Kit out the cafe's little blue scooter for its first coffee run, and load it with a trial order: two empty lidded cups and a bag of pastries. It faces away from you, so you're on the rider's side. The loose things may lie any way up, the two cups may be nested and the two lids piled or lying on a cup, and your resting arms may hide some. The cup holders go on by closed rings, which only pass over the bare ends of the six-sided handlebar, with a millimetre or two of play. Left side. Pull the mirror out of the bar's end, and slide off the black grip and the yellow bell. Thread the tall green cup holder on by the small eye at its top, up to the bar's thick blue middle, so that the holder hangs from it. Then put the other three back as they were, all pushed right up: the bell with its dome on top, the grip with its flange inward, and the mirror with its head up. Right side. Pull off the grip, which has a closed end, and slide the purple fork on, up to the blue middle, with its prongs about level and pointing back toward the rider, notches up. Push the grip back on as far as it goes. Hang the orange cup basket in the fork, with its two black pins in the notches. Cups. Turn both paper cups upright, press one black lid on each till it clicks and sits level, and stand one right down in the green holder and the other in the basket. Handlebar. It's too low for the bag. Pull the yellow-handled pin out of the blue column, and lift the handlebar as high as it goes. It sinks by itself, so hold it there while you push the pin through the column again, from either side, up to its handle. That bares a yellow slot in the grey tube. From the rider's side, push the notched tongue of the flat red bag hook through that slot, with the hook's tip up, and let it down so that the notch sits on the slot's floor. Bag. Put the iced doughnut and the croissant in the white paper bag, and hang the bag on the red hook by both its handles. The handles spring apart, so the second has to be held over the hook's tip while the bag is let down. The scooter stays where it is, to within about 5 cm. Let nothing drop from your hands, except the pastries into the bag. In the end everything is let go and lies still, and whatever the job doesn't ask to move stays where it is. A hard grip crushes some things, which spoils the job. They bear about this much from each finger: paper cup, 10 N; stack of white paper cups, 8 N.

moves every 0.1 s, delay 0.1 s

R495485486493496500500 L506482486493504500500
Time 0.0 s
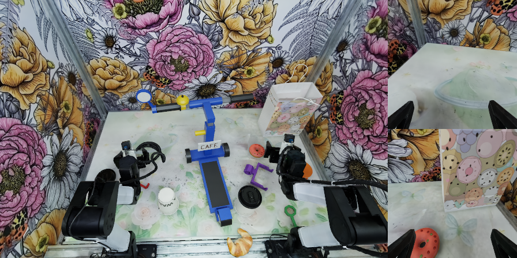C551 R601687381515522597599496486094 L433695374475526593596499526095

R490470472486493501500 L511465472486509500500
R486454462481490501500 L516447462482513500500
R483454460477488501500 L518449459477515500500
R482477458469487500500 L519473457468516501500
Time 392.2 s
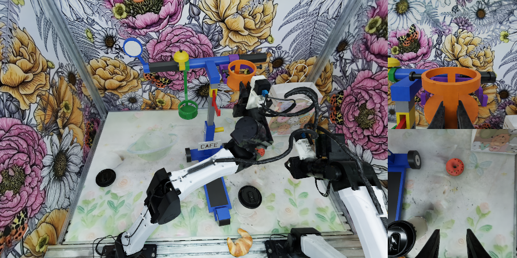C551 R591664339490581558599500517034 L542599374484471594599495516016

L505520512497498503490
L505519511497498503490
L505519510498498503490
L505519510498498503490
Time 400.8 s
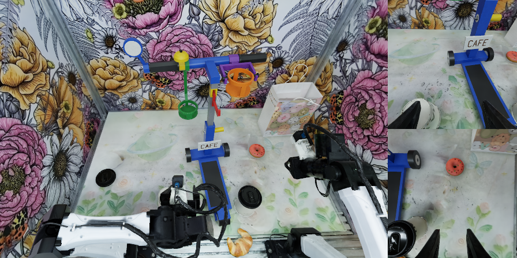C551 R591664339490581557599500517034 L493673319504543590600495498078

L472530487492498506500
L475526489493497506508
L477522491494497506508
L478521492495498506500
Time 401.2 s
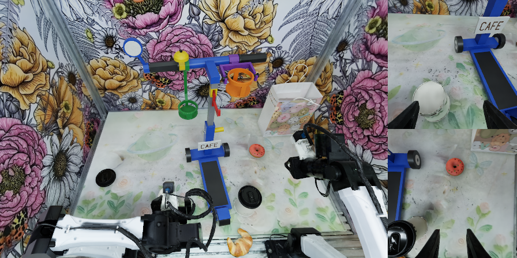C551 R591664339490581557599500517034 L485682315503552585600495500085

L480518494496498506500
L483515495497498507500
L485512496498499507500
L486511496498499507500
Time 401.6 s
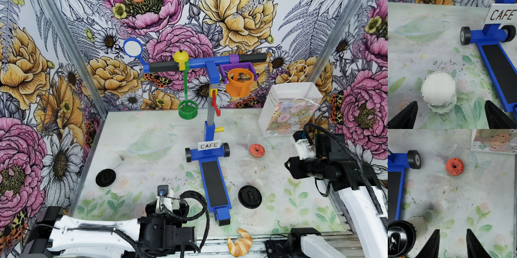C551 R591664339490581557599500517034 L481685313502556583600494502085

L486511497499499507500
L487510497499499507500
L487510497499500507500
L488508498499500507500
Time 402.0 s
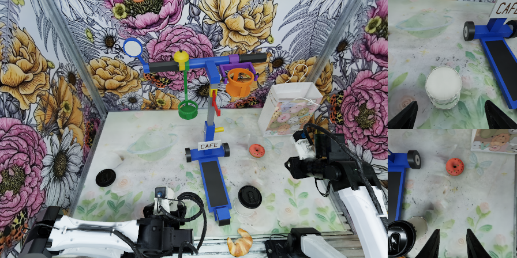C551 R591664339490581557599500517034 L479688311501558581600494503085

L490506499500500507500
L492504500501500508500
L493504501501500508500
L493503501501500508500
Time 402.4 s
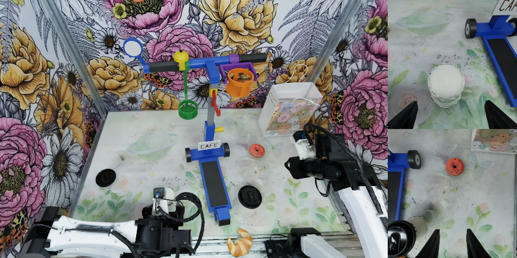C551 R591664339490581557599500517034 L478688311501559581600494504085

L493503501502500508500
L494503501502500507500
L495501501502500505500
L497499501
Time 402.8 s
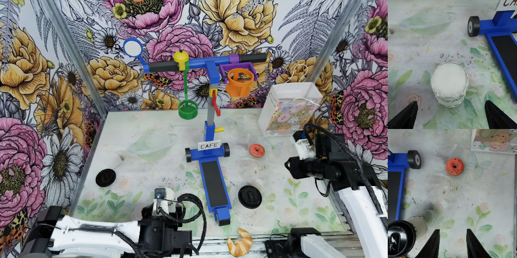C551 R591664339490581557599500517034 L477690311497559580600500504085

L499498501
L500498502
L501498502
L501498501
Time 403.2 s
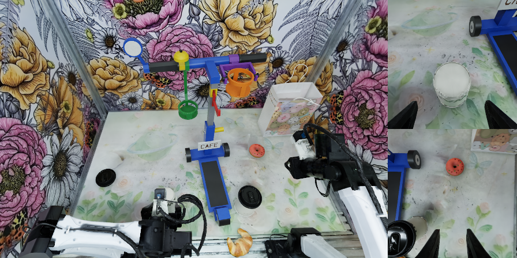C551 R591664339490581557599500517034 L476690311497559581600501503085

hold
hold
hold
L500506509
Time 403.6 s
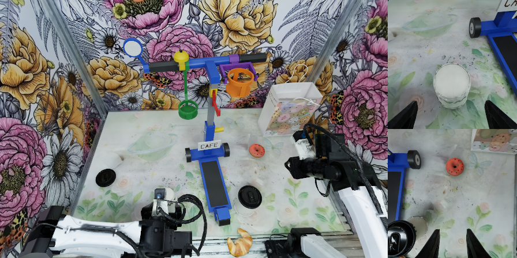C551 R591664339490581557599500517034 L476689311496558581600501504085

L500511516
L501514520501501498500
L507509516501503498500
L511507513500504497500
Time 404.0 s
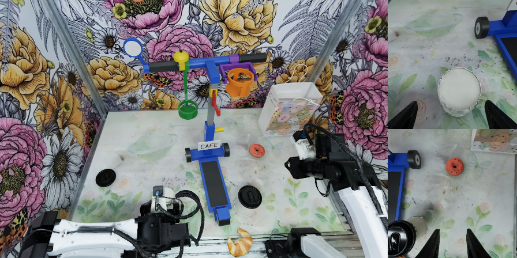C551 R591664339490581557599500517034 L474693316494557582600502506085

L512505512500504497500
L510506510499503497500
L510506508499503497500
L511506508498503497500
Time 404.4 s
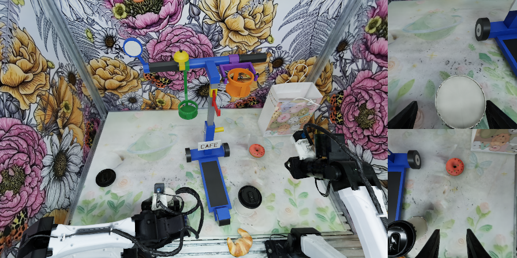C551 R591664339490581557599500517034 L474695319494556583600503505085

L509506508498503497500
L509507508498503497500
L509505505498503496500
L510503503498503496500
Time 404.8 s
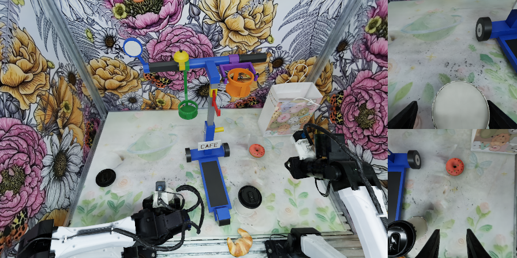C551 R591664339490581557599500517034 L474697322494556583600504505085

L509501501498502495500
L508501501498502496500
L507501500498502496500
L507501500498502496500
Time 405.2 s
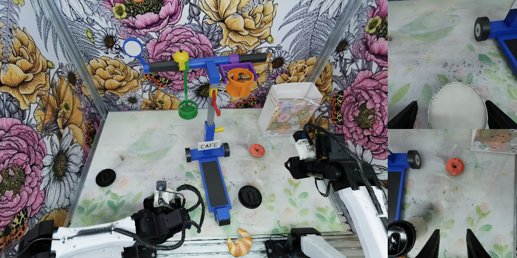C551 R591664339490581557599500517034 L475697322495556583600503504085

L505501500498501497500
L504500500
hold
hold
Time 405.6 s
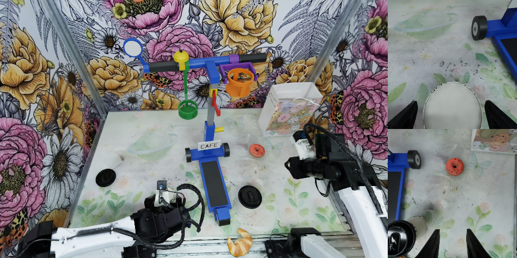C551 R591664339490581557599500517034 L476697322497558582600501503085

hold
hold
hold
hold
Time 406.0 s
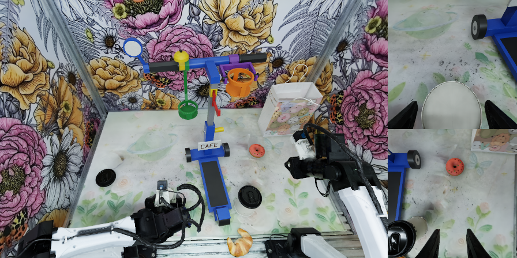C551 R591664339490581557599500517034 L476698322497558581600501503085

L500498501501500499495
L500498501501500499495
L500498501501500499495
L500499500500500500495
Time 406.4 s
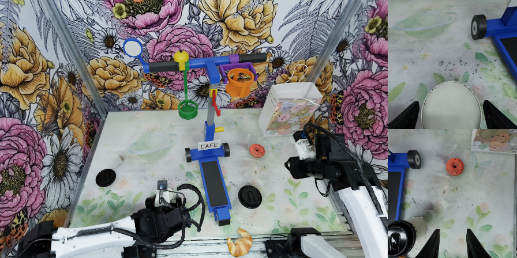C551 R591664339490581557599500517034 L476697322498558582600501502080

L500499500500500500495
L500499500500500500495
L500499500500500500495
L500499500500500500495
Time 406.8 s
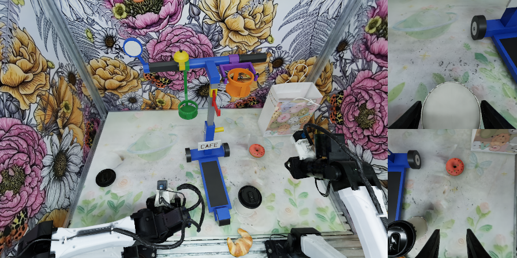C551 R591664339490581557599500517034 L476697322498558582600501502073

L500499500500500500495
L500499500500500500495
L500499500500500500495
L500500500500500500495
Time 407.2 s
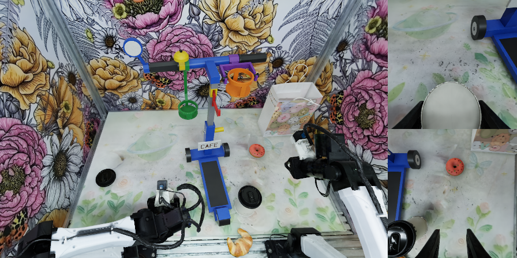C551 R591664339490581557599500517034 L476697322498558582600500502066

L500500500500500500495
hold
hold
hold
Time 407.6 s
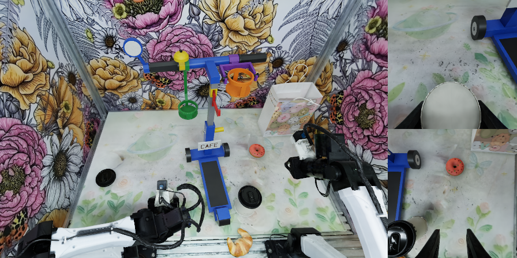C551 R591664339490581557599500517034 L476697322498558582600500502064

L500500500500500500495
L500500500500500500509
hold
hold
hold
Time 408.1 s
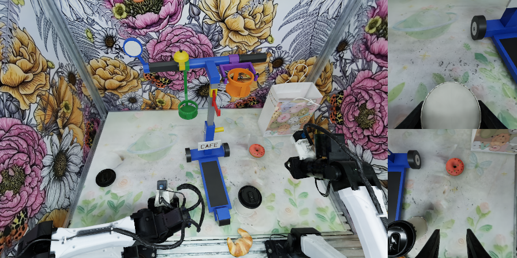C551 R591664339490581557599500517034 L476697322498558582600500502064

L500492500
L500484500
L500474500
L498470500
L496481499
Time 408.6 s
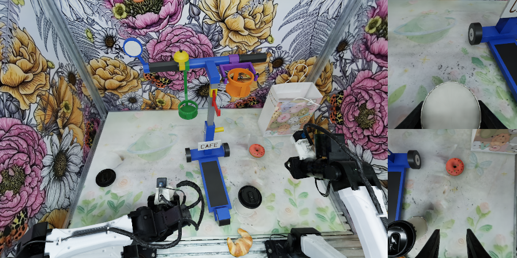C551 R591664339490581557599500517034 L478689323499557582600498503064

L495493498499500503500
L495503498499500504500
L496504498499500503500
L498503499
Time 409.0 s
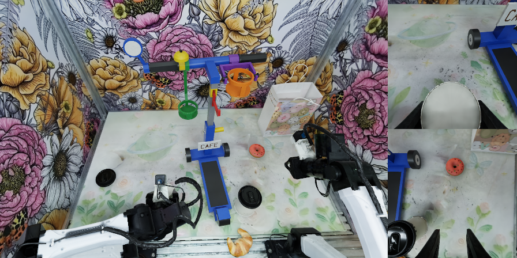C551 R591664339490581557599500517034 L477687322498557582600499503064

L499503499
L500502500
L500502500
hold
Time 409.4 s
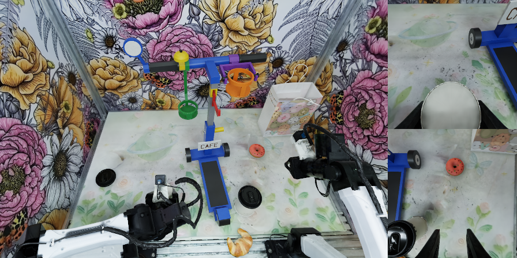C551 R591664339490581557599500517034 L476687322498558582600500503064

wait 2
R487500499500503508505 L502496502498500492500
R474499498499505515505 L504491504497499484500
R463499497499507521508 L507485506496499476500
R458497498500508525506 L512482507496500473500
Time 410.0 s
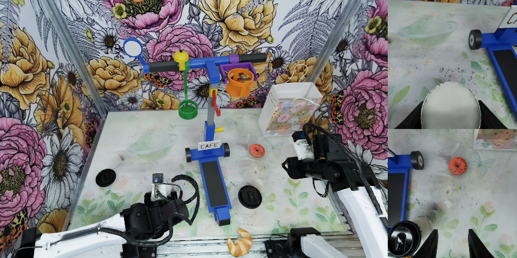C551 R586664338485581556599508514040 L476685323502559581599489506064

R457496498501509528508 L516481508496501472500
R457495500501510529505 L518479510497501472500
R456493501501511529508 L520475511499501471500
R456492502501511529505 L522471512500501469500
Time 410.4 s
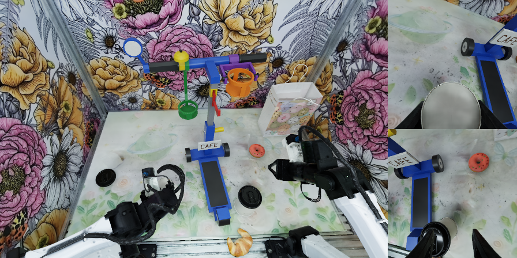C551 R574665336471577556595531507050 L477682326513559579593465511064

R456491503501511530508 L523467514501500467500
R458490503501512530506 L523464515502499466500
R458488504501512530510 L523462516503499465500
R457486505502512530507 L522461516504499464500
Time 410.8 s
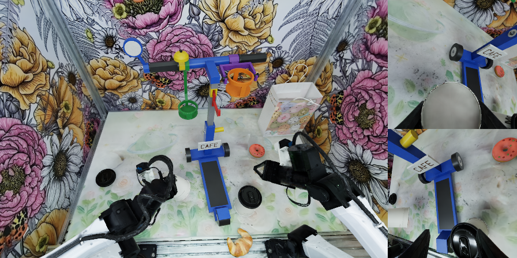C551 R560666334456570556584554499061 L480677330524555580580442516064

R459485506502513530508 L522461517504499464500
R460485507502513530505 L522462517504500464500
R461483508502514530508 L522466516503501465500
R461482508503514531506 L522469515503501465500
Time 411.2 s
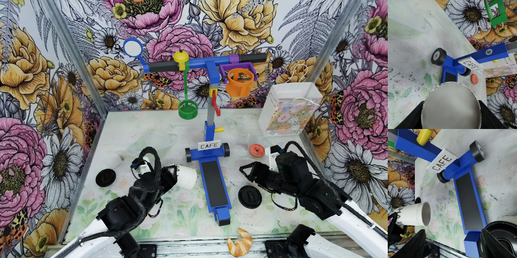C551 R547666332445560558569572491071 L483669336535544583558421518064

R460480508503514531508 L523474513502503465500
R461480508503515532505 L523478511501504466500
R461478509503515532508 L523481509500505466500
R462478509502515532505 L525481506501506465500
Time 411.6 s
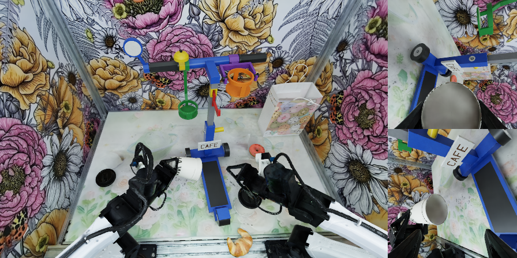C551 R534666331437546563549586485081 L488666340545535583534408520064

R475478510503512525500 L520482503502505473500
R478477509503511525505 L519483500502506475500
R480477507503511524505 L517482499502506476500
R477482503502509522500 L516485498502506477500
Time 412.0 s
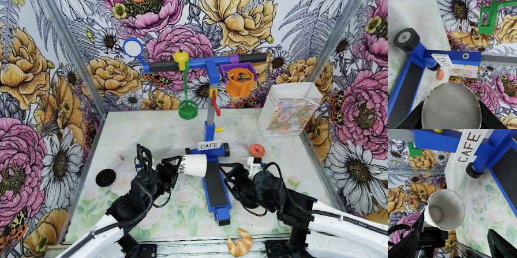C551 R526664332435534568529594481088 L493667341553527581514404523064

R484485503502507517500 L512486498502505482500
R488484505503507516506 L509484498504504487500
R490484504503506514506 L506483499505504491500
R488487502502505513500 L505485499505503493500
